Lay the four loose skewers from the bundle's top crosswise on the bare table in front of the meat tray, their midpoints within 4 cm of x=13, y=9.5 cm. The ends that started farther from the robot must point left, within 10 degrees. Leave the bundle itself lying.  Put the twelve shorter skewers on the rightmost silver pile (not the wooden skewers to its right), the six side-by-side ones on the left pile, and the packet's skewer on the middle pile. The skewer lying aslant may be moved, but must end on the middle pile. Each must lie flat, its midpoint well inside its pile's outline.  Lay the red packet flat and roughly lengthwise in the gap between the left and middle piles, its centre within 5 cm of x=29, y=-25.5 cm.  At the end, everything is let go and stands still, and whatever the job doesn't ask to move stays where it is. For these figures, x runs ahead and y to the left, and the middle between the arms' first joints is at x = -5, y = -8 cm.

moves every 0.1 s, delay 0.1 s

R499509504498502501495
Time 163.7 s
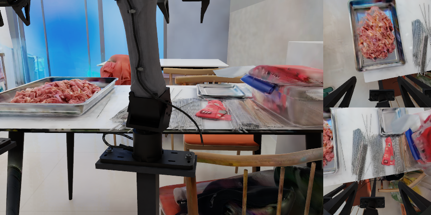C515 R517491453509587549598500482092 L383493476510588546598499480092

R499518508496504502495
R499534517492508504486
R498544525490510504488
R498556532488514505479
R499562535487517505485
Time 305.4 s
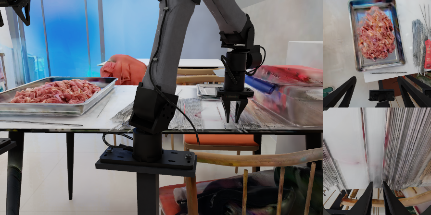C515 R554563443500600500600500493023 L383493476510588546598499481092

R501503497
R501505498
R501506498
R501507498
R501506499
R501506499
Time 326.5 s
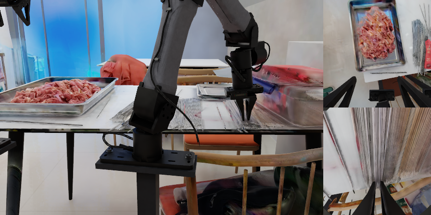C515 R564562444514599497599486492012 L383493476510588546598499481092

hold
R499491499
R498483499
R485483493500500504500
R472483486501500509500
R461486482502501512500
R452490477503501514500
R458495481503501511500
R467498485502501507500
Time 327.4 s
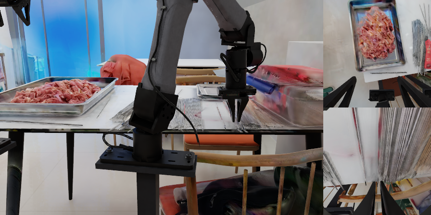C515 R554562438504600496600496493012 L383493476510588546598499481092

R481495493503501504500
R490491499503501501500
R497488503504502500500
R498488504504502499500
R498488503504502499500
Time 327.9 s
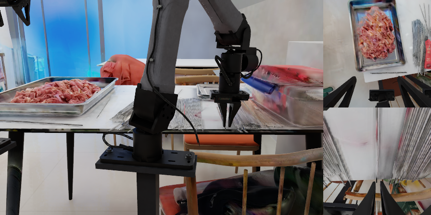C515 R548564435498600495600502493012 L383493476510588546598499481092

R498488503503501499500
R498490502
R497494501
R497498499
R498499498
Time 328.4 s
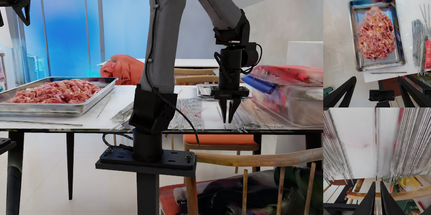C515 R548561436500600498600500491012 L383493476510588546598499481092

R499499499
hold
hold
hold
R502499501
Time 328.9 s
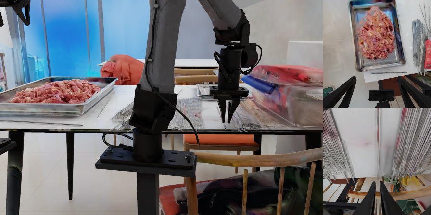C515 R547561435498600498600501491012 L383493476510588546598499481092

R502499501
R502499501
R502499501
R502499501
R502499501
R501499501
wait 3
R500503501
R500507501
R500511501
R500514501
R500517501
R499520500
R497520498
R496519497
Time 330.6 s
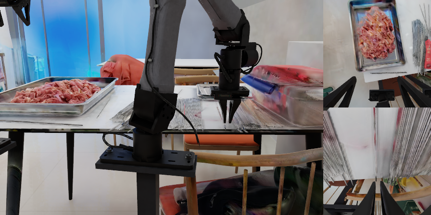C515 R548562436501600500600499491012 L383493476510588546598499481092

R496517497
R496516497
R495516497
R495516497
R496514497
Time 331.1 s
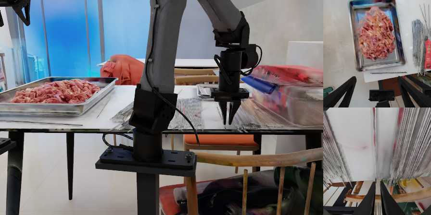C515 R548563436500600499600500491012 L383493476510588546598499481092

R498508499
R500502501
hold
hold
R500501501501500500488
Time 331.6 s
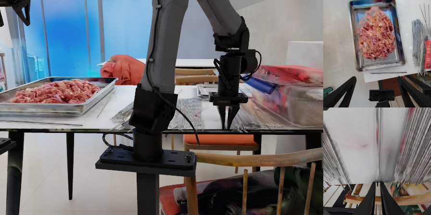C515 R547565435499600498600501491012 L383493476510588546598499481092

R500499501501500500488
hold
hold
R499501500
R499503500
R500500500
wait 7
R499496501
R499492501
R499488501
R499484501
R499485501
R501485500
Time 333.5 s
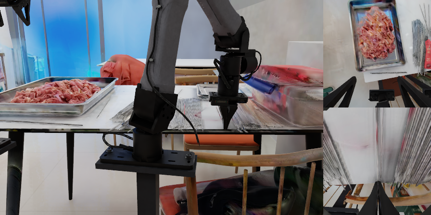C515 R547565435498600498600502491002 L383493476510588546598499481092

R503485501
R504485501
R504485501
R504486501
R503488501
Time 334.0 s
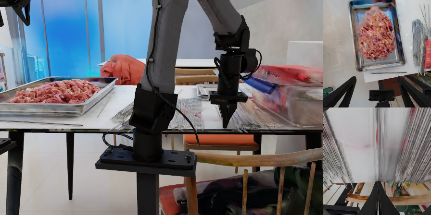C515 R547564436497600498600503491002 L383493476510588546598499481092

R502491499
R502495499
R501498498
hold
hold
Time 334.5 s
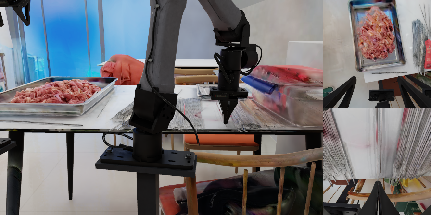C515 R547562436498600499600502491002 L383493476510588546598499481092

R502500500
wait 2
R508500498499502499499
R514500496500504499499
R516504495500504499499
R514511493499504501499
R507517496
R504520499
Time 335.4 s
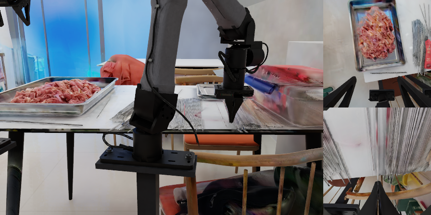C515 R551561434499600500599501486002 L383493476510588546598499481092

R503518501
R503516501
R501515500499499501514
R501515499499499501508
R500515499
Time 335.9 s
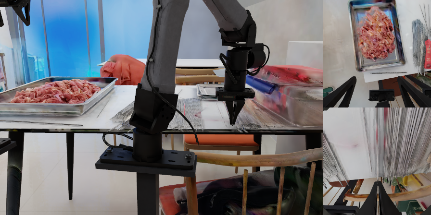C515 R552562435500600500599501486008 L383493476510588546598499481092

R500515498
R498513497
R498509497
R499504498
R500502499
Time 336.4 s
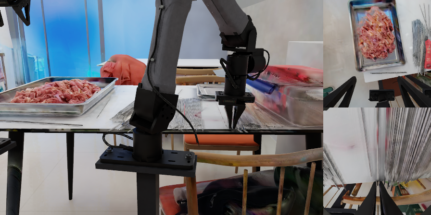C515 R552565435499600499599501487008 L383493476510588546598499481092

R499501498
R499501498
hold
hold
hold
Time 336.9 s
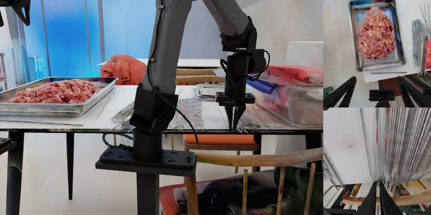C515 R552565435499600499599501487008 L383493476510588546598499481092

R499491501
R499482502
R499478518
R500476534500498500500
R499479554500498499506
R494486563499498501506
R491493557498500502506
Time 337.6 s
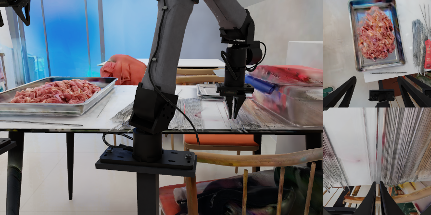C515 R553560446501600500600499492012 L383493476510588546598499481092

R493495549498502502500
R494498534498503502500
R494500525498504502500
R494499513499504502500
R495496507499504501500
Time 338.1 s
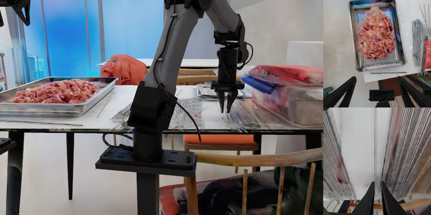C515 R552562463500600499600500495016 L383493476510588546598499481092

R496494504500503501500
R496493505
R496493505
R496493505
R497495504
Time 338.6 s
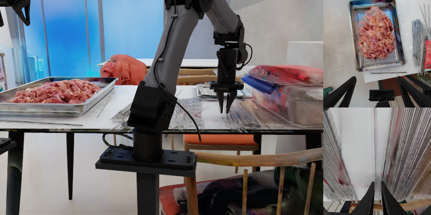C515 R552561464499600499600500492016 L383493476510588546598499481092

R497497502
R498499500
hold
hold
hold
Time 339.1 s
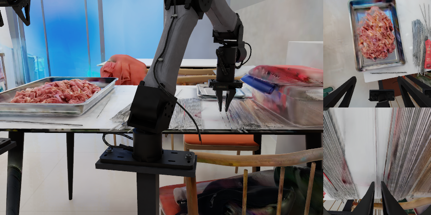C515 R551561464499600498600501491016 L383493476510588546598499481092

hold
R499502501
R497505501
R497507501
R497510500
R498513500
R499516499
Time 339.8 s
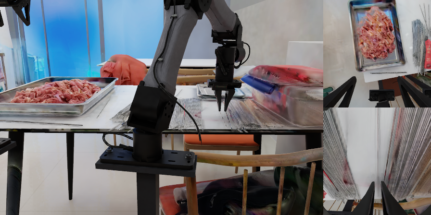C515 R551561465499600498600501492016 L383493476510588546598499481092

R499518499
R499518499
R499515499
R499512499
R499510499
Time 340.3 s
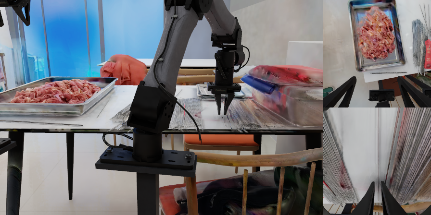C515 R551564465499600498600501492016 L383493476510588546598499481092

R499509499
R499509499
R499509498
R499507499
R500504500
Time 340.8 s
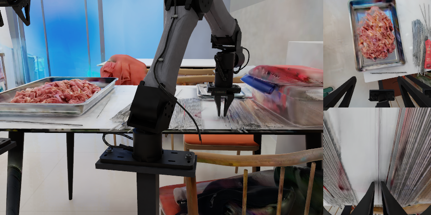C515 R550565464499600498600501492016 L383493476510588546598499481092

R501502501
hold
R500501500500499500484
R500500500500499500484
hold
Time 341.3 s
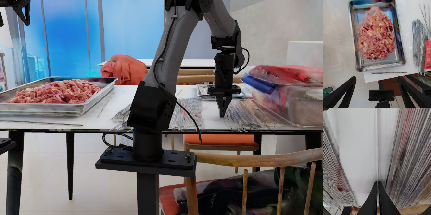C515 R551566465500600498600500492003 L383493476510588546598499481092

hold
hold
R499502499
R500500500500500500500
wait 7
R501493500
R502485501
R509479497
R517473493
R521473491
R522476487
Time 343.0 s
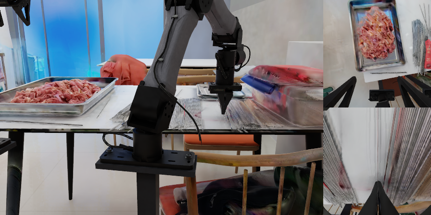C515 R552562465500600499600500491001 L383493476510588546598499481092

R515482489
R507486492
R503489496
R503490497
R503490499
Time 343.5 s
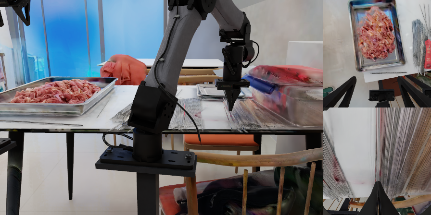C515 R556560462499600498600500491001 L383493476510588546598499481092

R503490499
R503491499
R502494498
R501496498
R501497499
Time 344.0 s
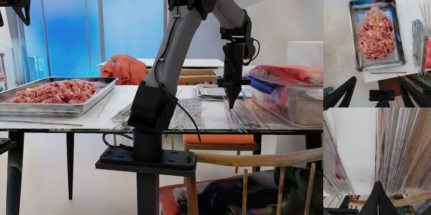C515 R557558462499600498600501492001 L383493476510588546598499481092

R501498500
R501498501
R501498501
R501498501
R501498501
R501498501
R501498501
R501498501
R501498501
R501498501
R501498501
R501498501
R501498501
R501498501
R501498501
R509499501500500495500
R518500500500500491500
R526503500500501488500
R531506500500501486500
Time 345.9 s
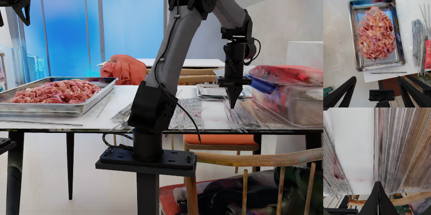C515 R559558462501600498600498492001 L383493476510588546598499481092

R524512500499500488500
R515518499499499492500
R506518498498499496500
R502517496497499498500
R501514496497499499514
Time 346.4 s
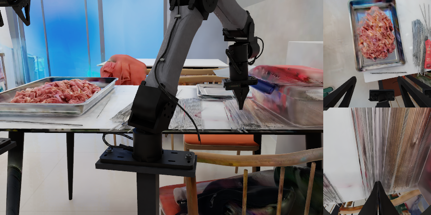C515 R565559463512599500599489491001 L383493476510588546598499481092

R500513495497499499511
R499514495497499500507
R499514494496500500500
R499511496497500500500
R500509497
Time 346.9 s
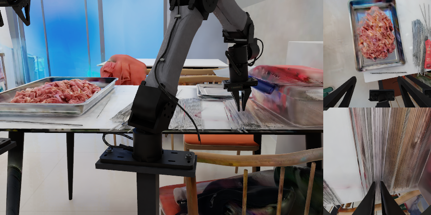C515 R565560462513599499599487491012 L383493476510588546598499481092

R499508498
R499507499
R499506499
R498505500
R498503500
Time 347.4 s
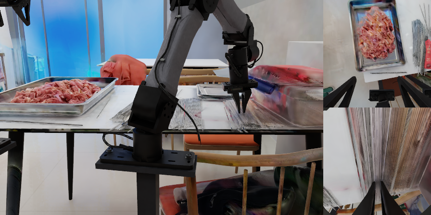C515 R566561462513599498599487491012 L383493476510588546598499481092

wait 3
R500494502
R500487504
R501475507
R502463508
R500451507
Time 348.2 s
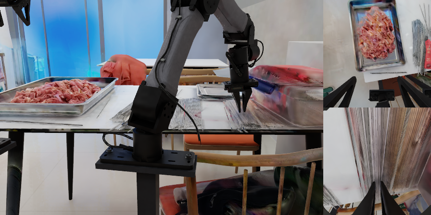C515 R567559463513599498599487491012 L383493476510588546598499481092

R497445503
R493447500
R491450498497500503500
R489462495496501503500
R488472494496501504500
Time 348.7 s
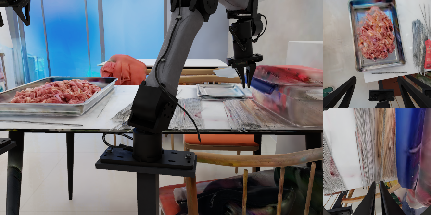C515 R569540467516599502598484491012 L383493476510588546598499481092

R488485493496501504500
R491491494497501503500
R493494496498501502500
R494493498
R495493500
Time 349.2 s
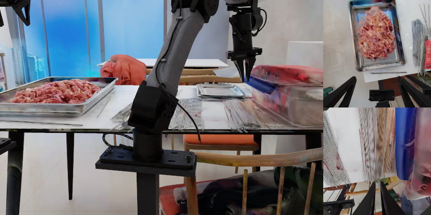C515 R568536465513599499599486492012 L383493476510588546598499481092

R496493500
R497494501
R498496500
R498498500
hold
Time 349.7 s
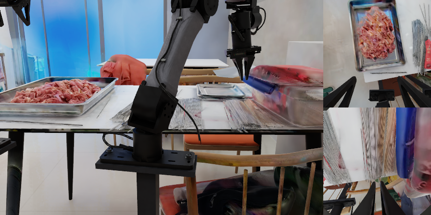C515 R567535465513599498599487492012 L383493476510588546598499481092

hold
hold
hold
hold
hold
